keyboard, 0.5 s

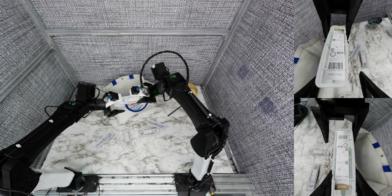R -48 501 413, -76 64 10, -20 -37 91, 41. L -141 526 391, 81 46 36, 22 32 -92, 74. Camera 795, 0 77 64, 100 0 0

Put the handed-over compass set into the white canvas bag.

R> a1 s1 x41 L> w1 x1
